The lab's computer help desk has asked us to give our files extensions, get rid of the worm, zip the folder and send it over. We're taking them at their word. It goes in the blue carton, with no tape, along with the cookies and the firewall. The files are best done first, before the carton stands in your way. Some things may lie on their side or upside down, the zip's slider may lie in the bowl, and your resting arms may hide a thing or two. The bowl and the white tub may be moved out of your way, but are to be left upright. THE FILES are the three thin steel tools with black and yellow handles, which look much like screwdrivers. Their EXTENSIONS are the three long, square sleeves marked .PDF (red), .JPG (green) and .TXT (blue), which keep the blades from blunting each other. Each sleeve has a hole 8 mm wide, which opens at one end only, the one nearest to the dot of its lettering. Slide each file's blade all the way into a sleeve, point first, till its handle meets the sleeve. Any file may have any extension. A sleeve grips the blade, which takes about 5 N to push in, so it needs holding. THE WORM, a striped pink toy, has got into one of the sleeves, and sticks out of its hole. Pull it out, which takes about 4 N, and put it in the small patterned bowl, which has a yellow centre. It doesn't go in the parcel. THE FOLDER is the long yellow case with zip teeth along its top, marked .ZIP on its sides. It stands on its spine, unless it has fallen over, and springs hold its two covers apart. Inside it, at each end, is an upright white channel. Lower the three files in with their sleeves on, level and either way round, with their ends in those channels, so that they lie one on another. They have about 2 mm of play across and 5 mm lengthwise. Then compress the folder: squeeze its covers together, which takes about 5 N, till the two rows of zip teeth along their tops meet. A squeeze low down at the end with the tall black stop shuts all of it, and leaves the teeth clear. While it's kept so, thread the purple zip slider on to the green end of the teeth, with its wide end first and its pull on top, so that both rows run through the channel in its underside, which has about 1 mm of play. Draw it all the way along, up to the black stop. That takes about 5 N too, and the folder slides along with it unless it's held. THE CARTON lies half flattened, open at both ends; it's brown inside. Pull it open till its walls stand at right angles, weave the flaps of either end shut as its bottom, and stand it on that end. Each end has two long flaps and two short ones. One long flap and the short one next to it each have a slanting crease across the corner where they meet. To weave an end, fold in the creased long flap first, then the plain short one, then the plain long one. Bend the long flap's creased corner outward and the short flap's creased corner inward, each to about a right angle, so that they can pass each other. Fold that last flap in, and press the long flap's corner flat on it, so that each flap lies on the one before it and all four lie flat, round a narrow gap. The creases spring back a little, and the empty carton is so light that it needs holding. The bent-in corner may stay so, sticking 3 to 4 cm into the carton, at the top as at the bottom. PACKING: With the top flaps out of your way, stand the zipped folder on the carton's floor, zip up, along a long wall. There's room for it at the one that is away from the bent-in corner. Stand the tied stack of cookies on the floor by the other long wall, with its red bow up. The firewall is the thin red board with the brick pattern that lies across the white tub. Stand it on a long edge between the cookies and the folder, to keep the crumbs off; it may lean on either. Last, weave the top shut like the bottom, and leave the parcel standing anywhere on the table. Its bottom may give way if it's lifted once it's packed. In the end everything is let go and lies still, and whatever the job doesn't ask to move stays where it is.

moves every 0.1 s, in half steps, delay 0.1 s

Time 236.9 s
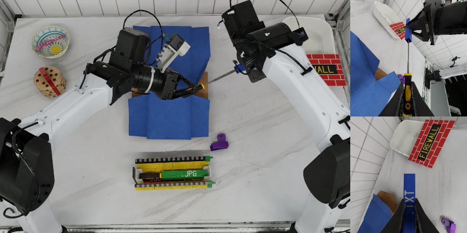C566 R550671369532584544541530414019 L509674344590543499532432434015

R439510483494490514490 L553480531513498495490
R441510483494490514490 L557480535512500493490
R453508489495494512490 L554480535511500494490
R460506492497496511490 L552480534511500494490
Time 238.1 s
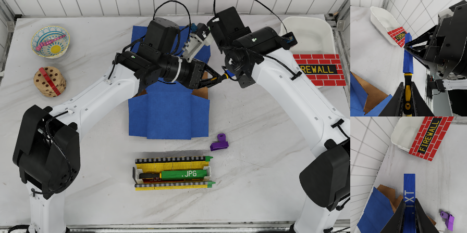C566 R544671365532584545542530414019 L524674351590543501533433433015

R445514491491490518490 L525478518512498493490
R445514491493490517490 L525478518512498493490
R445514491493490517490 L525478518512498493490
R445514491493490517490 L525478518512498493490
R445514491493490517490 L525478518512498493490
R445514491493490517490 L525478518512498493490
R445514491493490517490 L525478518512498493490
R445514491493490517490 L525478518512498493490
R445514491493490517490 L525478518512498493490
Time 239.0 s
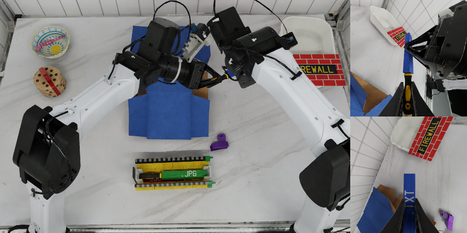C566 R544670365532584545542530414019 L524674351590543500532433434015

R445516491491490518490 L523480517512498493490
R445516491491488518490 L523480517512498493490
R443516491491488518490 L523480517512498493490
R443518491491488518490 L523480517512498493490
R443518491491488518490 L523482517512498493490
R443518491491488518490 L523482517512498493490
R443518491491488518490 L523480517512498493490
R443518491491488518490 L523482517512498493490
R443518491491488518490 L523482517512498493490
R443518491491488518490 L523482517512498493490
R443518491491488518490 L523482517512498493490
R500500500500500500490 L500500500500500500490
hold
hold
R495502498
R495502498
R496502500 L500500500
R496502500
R496502500
R495502498
R496502500
R496502500
R496502500
R496502500
R496502500
R496502500
R496502500
hold
R497500499
R500500500
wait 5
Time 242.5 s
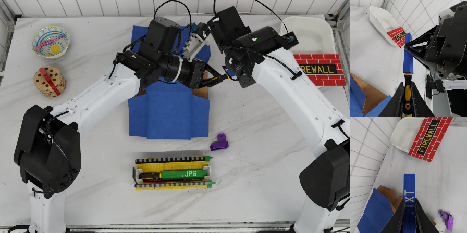C566 R545670365533583545542529414019 L525673351590543500532432434015

hold
L500498500500500500527
L500500500500500500528
L500500500500500500522
R516494505504504495490 L495502498
R523494508503506494490 L488504499
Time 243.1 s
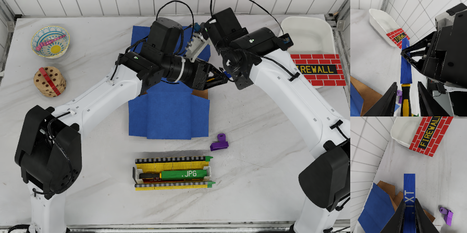C566 R541671364528585544544529415019 L526673352591542502532434432041

R523494508503506494490 L488504499494502501500
R523494506503506494490 L472496499494502501500
R522494507503506494490 L456488498494502501500
R522494507503506494490 L422480494495498503500
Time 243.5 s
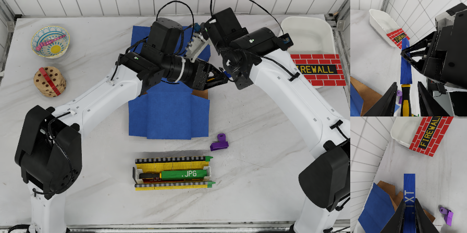C566 R541671364528585544544530415019 L526673352591542502532434432041

R522494507503506494490 L391468490497496506500
R516496501503500492490 L370466485504486512500
R511498494500492491490 L367470480508478516500
R490504473492468489490 L371490471510472524500
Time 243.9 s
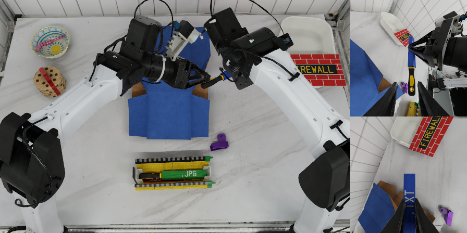C566 R541671364528585544544529415019 L512670351588546508540436434041

R472508456486446487490 L374504476510468528500
R448508439482424487490 L372512484510466531500
R432510436480410488490 L365518488509462534500
R427516435480404488490 L365518488508462537500
